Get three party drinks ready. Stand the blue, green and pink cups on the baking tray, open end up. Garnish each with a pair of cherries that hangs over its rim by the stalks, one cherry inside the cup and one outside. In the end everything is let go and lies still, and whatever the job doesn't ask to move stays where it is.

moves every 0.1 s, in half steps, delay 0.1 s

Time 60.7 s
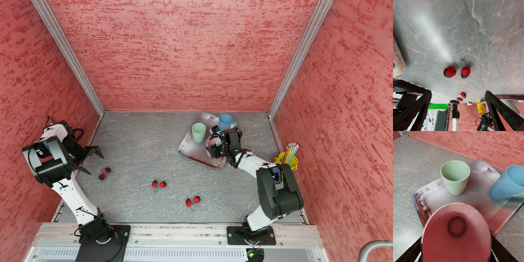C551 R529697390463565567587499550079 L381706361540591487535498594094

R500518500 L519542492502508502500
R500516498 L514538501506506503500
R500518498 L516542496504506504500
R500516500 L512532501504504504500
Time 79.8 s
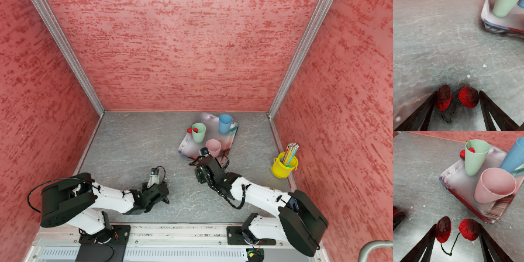C551 R515697358475567570594501533072 L457721344511564576599498487071

L498500500500500502491
L498500500500500502491
R506494503498504504490
R513490507495508507490
R530480515489520515490
R540472520484528522490
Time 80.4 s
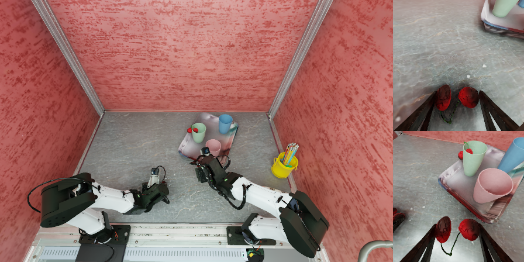C551 R516696358475567570595502532072 L458721344511564576599499487071

R543460526481534530490 L500476500502502500490
R541452528479536534490 L500454502502506500490
R539454526478536536490 L513422511503520512490
R539462524476536537490 L528404519505534526490
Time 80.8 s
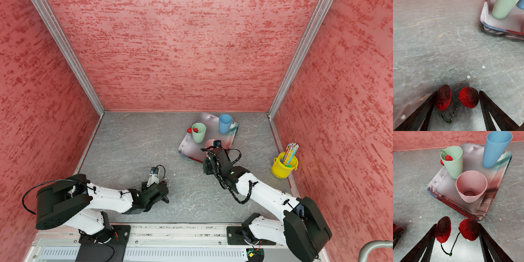C551 R526691363482569570598516510072 L457717344511563577599499487071

R535470527474536537490 L545426524502550544490
R531474531474536537490 L549456525502560558490
R524484538472536537490 L551484525501566566490
R520492540472536537490 L555494527501568568490
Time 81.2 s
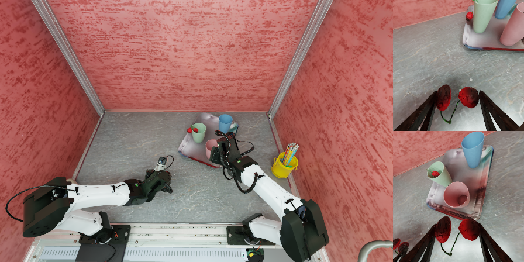C551 R534685369486572568594532486072 L465703351516562577593515468071

R517496545472538537490 L563492530502572564490
R515496547474538539490 L567484531504572562490
R511498551474538539490 L570482533504572560490
R512500555474540539490 L571482531504572560490
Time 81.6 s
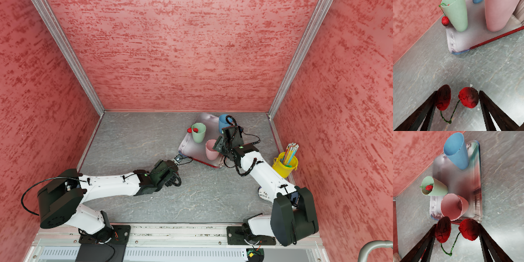C551 R539685375487576563583543465072 L472702356518566573574540445071

R508502558474540539490 L569484531504572560490
R506504560474540539490 L567486529504572560490
R506508560474540539490 L565488530504572562490
R506510562474540539490 L565488530502572562490
